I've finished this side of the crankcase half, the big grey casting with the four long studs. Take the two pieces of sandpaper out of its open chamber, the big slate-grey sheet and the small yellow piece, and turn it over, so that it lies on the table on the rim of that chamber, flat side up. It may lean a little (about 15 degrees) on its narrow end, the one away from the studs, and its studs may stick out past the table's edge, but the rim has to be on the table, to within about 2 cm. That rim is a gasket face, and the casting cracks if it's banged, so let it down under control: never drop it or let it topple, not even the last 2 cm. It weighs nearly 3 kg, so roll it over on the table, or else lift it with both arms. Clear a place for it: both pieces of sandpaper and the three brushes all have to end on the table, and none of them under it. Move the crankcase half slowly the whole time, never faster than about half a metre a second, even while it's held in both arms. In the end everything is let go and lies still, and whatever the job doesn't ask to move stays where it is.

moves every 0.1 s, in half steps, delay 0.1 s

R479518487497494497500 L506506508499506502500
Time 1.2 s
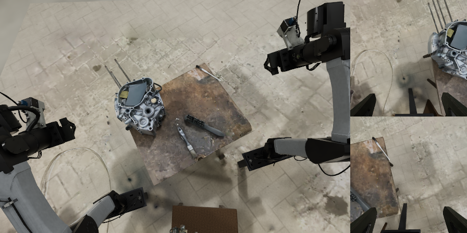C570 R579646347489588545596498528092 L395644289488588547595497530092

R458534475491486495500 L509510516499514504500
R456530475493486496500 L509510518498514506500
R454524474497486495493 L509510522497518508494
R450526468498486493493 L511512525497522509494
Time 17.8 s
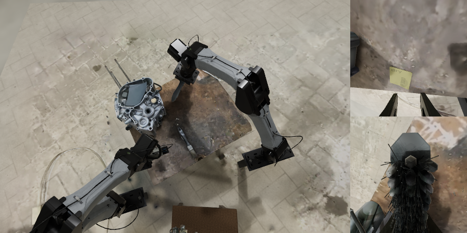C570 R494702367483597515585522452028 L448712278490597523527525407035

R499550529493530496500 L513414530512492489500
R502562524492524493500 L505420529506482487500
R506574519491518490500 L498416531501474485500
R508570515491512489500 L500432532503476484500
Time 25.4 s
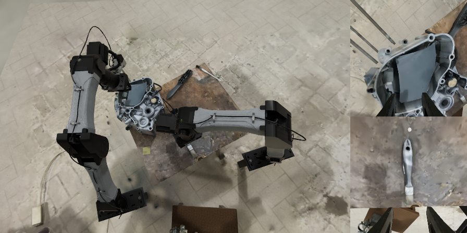C570 R498701292501600502588499547047 L433681345523596518597479487037

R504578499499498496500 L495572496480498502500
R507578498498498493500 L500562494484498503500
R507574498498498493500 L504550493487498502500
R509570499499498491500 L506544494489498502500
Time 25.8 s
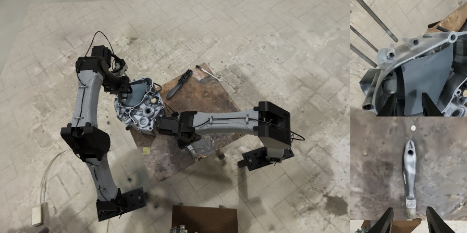C570 R497710292499600502588500548047 L432689346522597511597479489037

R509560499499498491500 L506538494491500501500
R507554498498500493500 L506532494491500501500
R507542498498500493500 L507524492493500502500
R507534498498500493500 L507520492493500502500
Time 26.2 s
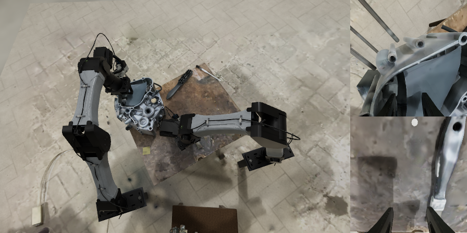C570 R498715292499600502588500548047 L432692346522597510597479490037

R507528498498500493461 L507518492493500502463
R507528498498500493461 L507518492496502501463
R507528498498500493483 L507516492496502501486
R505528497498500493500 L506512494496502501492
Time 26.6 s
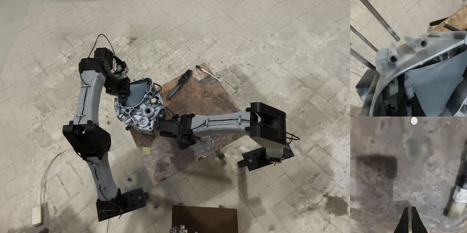C570 R498716292500600502588499548006 L432693345522597508597479491008

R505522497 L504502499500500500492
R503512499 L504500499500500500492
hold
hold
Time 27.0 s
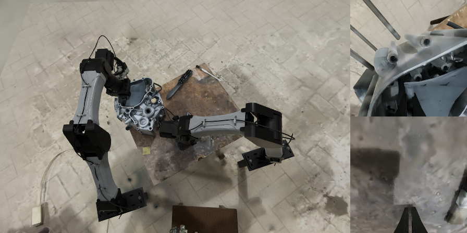C570 R498719292502600501587497548006 L432694345521597507597479491008

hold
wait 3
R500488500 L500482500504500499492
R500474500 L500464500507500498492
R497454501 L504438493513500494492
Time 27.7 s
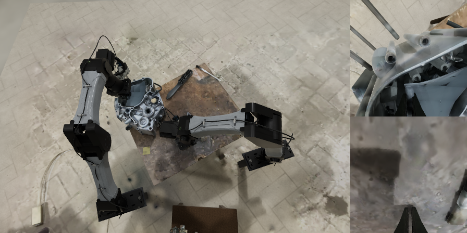C570 R499719292503600501587497548006 L432694345521597507597479491008

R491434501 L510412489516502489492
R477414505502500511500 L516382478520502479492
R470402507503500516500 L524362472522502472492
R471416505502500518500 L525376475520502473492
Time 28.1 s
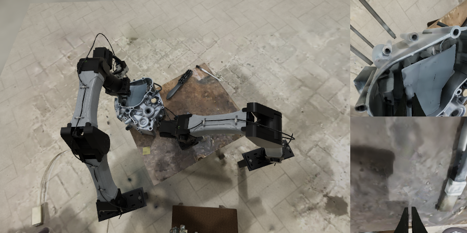C570 R502715291510600500587492549006 L434688343525596510597476490008

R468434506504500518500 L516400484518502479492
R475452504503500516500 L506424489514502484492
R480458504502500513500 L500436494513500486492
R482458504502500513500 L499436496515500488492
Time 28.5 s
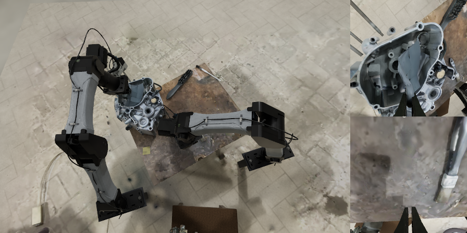C570 R500711292507600500587494549006 L437679340533594512594468489008

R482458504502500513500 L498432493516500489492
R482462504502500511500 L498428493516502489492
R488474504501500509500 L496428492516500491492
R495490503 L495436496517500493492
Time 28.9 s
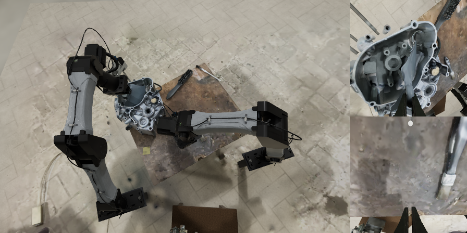C570 R498706292502600501587498549006 L438677339537592512593465489008

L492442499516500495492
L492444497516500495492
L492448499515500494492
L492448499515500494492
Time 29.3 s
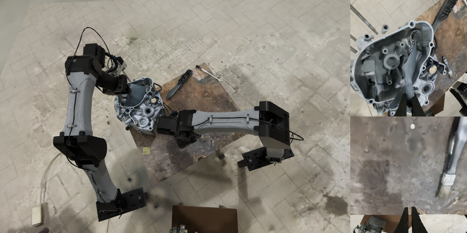C570 R498705292501600501587498549006 L439676339537592512593464489008

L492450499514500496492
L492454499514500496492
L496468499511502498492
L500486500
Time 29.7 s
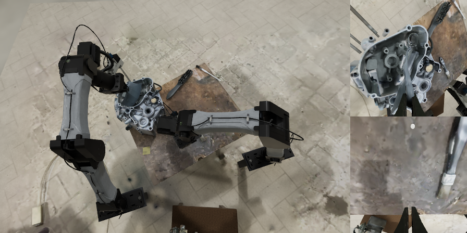C570 R498705292501600501587498549006 L438670339539590518592463487008

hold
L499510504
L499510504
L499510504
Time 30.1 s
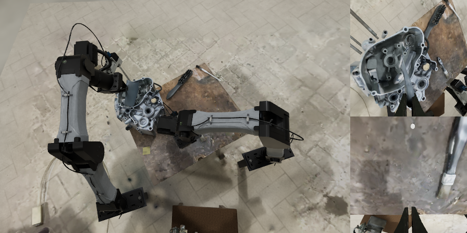C570 R498705292501600501587498549006 L438668338540590519592463486008

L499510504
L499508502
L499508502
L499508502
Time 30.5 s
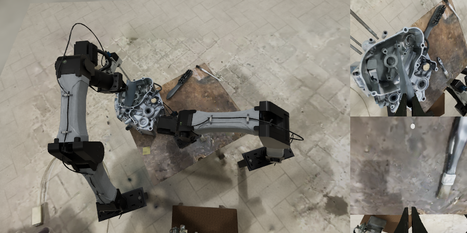C570 R498705292501600501587498549006 L438668339540590519592463485008

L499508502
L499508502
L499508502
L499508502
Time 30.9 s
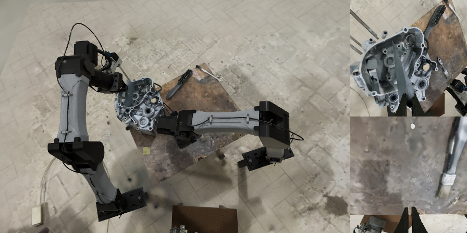C570 R498705292501600501587498549006 L438668339540590519592463485008

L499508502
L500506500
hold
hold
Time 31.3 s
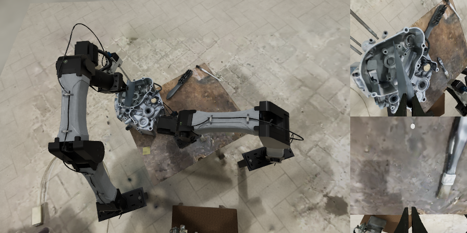C570 R498705292501600501587498549006 L438669339540590519592463486008

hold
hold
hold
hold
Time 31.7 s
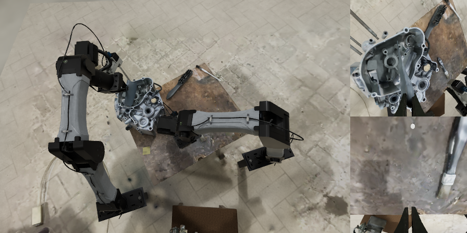C570 R498705292501600501587498549006 L438669339540590519592463486008

hold
hold
hold
hold
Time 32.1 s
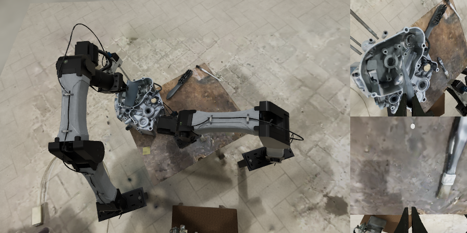C570 R498705292501600501587498549006 L438669339540590519592462486008

hold
hold
hold
hold
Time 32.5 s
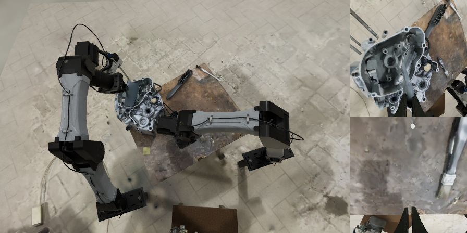C570 R498705292501600501587498549006 L438669339540590518592462486008

hold
hold
hold
hold
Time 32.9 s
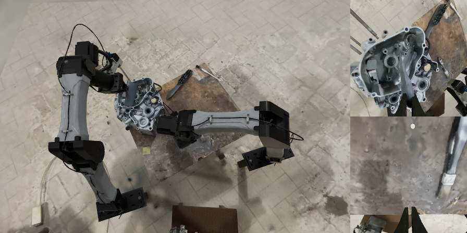C570 R498705292501600501587498549006 L438669339540590518592462486008

hold
hold
hold
hold
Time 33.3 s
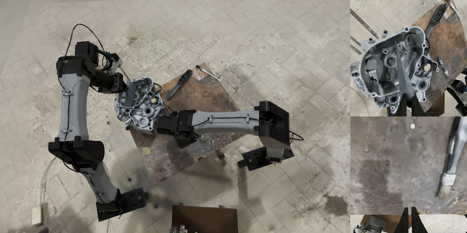C570 R498705292501600501587498549006 L438669339540590518592462486008

hold
hold
hold
hold
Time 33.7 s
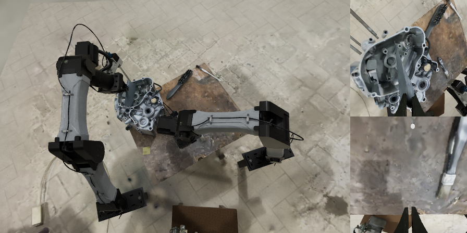C570 R498705292501600501587498549006 L438669339540590518592462486008

hold
hold
hold
hold
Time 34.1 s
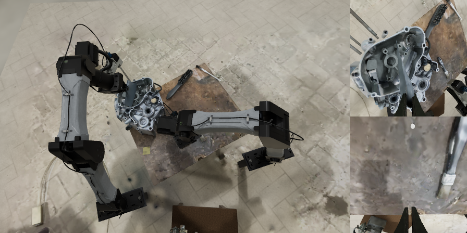C570 R498705292501600501587498549006 L438669339540590518592462486008

hold
hold
hold
hold
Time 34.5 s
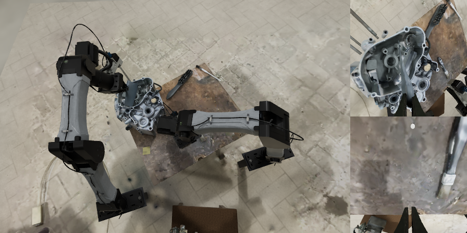C570 R498705292501600501587498549006 L438669339540590518592462486008

hold
hold
hold
hold
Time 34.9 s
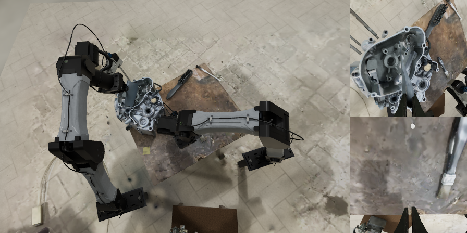C570 R498705292501600501587498549006 L438669339540590518592462486008

hold
hold
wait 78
R508502513500500500509 L509500473496494505492
R518504529500500500509 L520502446491488508492
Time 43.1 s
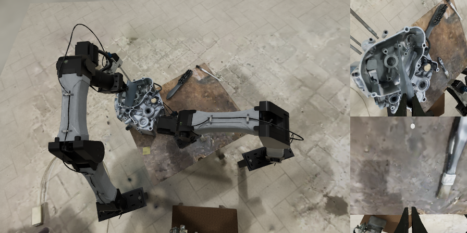C570 R498705292501600501587498549008 L438670338539590518592463486008

R518502529501500498505 L520498446492488506492
R516498535501500503513 L529496440493486508492
R515494537501498504513 L531506434490484509492
R518494540501498504506 L531512426486482510492
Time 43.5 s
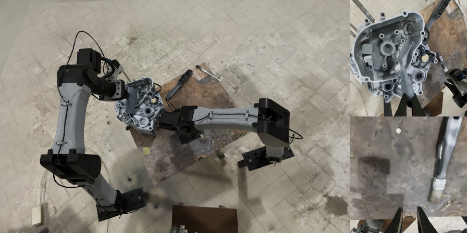C570 R501708296505600500588496548024 L440669329535592518594466493008

R517490544502498507512 L531508426486480510492
R515488543504496508512 L529510425488478511492
R516486541504496508506 L528512425487476513492
R512488538503496510507 L528510423487476513492
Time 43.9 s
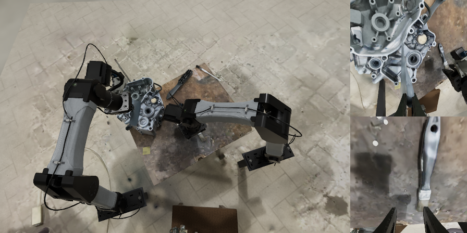C570 R506710303507600499588494547038 L446669315529594516595470502008

R509492535503496510507 L528510425487476513492
R508494532503496510500 L527512427487476513492
R504500525503496510500 L527518427485474512492
R502508520503498510500 L526522424485474514492
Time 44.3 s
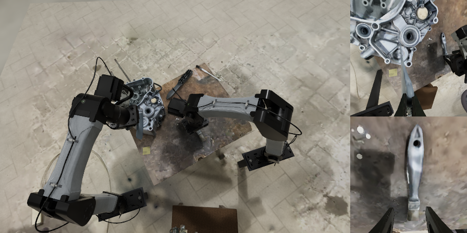C570 R508713308506600499588495547045 L452669302523596514596475512008

R502510513504498508500 L522524429485476512492
R501510511503498505500 L519536432487476513492
R499510508503498505500 L519548432487478513492
R497510508 L517550443490480511492
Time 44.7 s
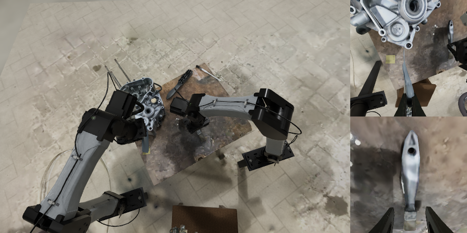C570 R509716310504600500588497548045 L456672289518598510596480522008

R501512504 L517556449490480511492
R499512504 L515560448492482512492
R499512504 L515562450490484509492
R501510504 L515562450492484510492
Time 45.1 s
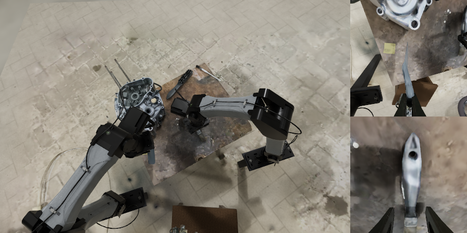C570 R508718310502600500588498548045 L460682278513599506595485529008

R501506503 L515564448492482510492
R501502504 L515560448492484512492
R499502504501500503463 L508564450492484512492
R499502504501500503463 L506568451494484511492
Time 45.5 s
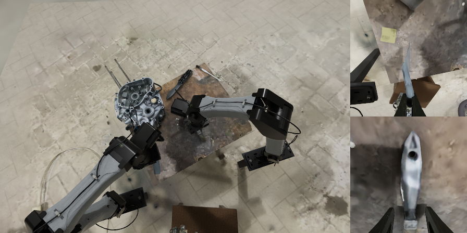C570 R509719310503600500588498548024 L464691270511599504593489534008

R499500504502500501484 L499556460495486509492
R499500504502500501493 L485556470495488509492
R499500504502500501493 L474562476497490508492
R499500502500500500493 L464572475497494508492
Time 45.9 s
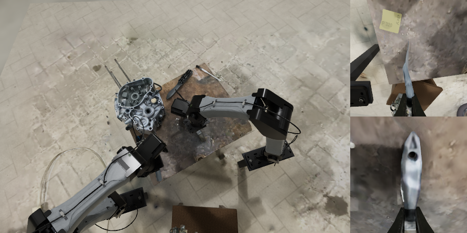C570 R509719310502600500588498548016 L463699264509600503592490539008

L458572475497498508492
R499486502 L458562480497500508492
R499474502 L458554486497500508492
R499454504 L465542490497502508492
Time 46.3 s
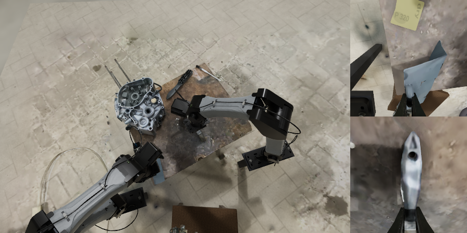C570 R509719310503600500588498548016 L458711260509600503591491541008

R494434504 L470536490497502508492
R483416507503500510490 L479524495498502506524
R471402511506500515490 L486514497498502506524
R471416511508500515490 L491508501498502506518
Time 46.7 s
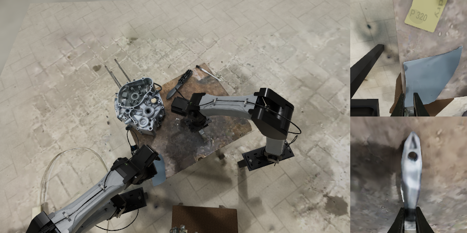C570 R512715310508600498587494548016 L455714259508600503591491541023

R471436509508500515490 L491508501498502506500
R479456506506500513490 L491482501498502506508
R484460505505500510490 L491458501498502506508
R484460505505500510490 L492434510501502503513
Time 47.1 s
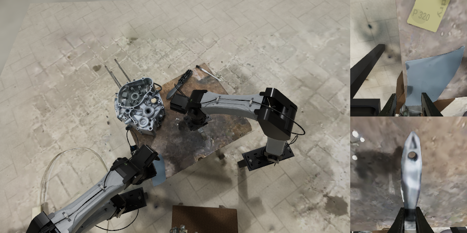C570 R510710310506600499588495548016 L454714258507600501591494541038

R482460504505500510490 L500424525507502498509
R482466504505500510490 L498432525507502498500
R488476504504500508490 L497452520
R497490501 L495460520504504501507
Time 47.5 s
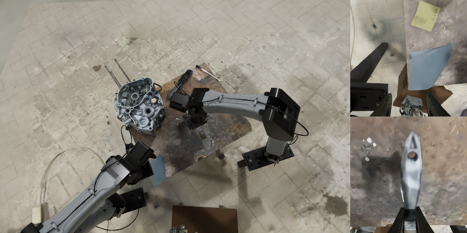C570 R508706311502600501588498548016 L452704259507600501591493542048

L492464516502502501507
L492464518
L494468517
L497470516
